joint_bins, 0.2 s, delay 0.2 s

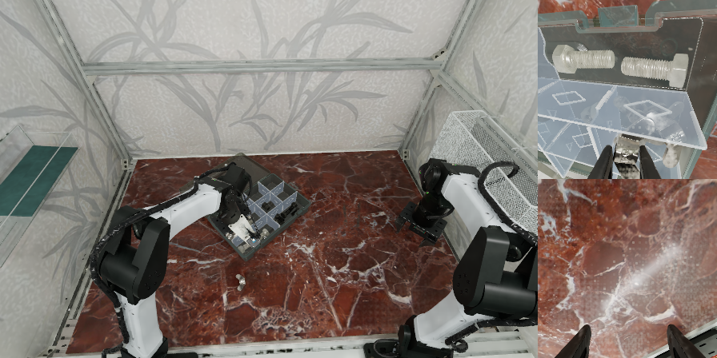R joints -15 91 75 -74 0 30, 266 -373 123, -1 2 -100, -70 -72 0, 59. L joints -28 108 79 -45 0 113, 364 113 66, 24 -12 -96, -60 76 -25, 19. Camera -120 36 816, 67 -3 -74, -5 -100 0

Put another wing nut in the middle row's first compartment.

128 128 128 128 128 128 165 128 129 128 129 128 128 0
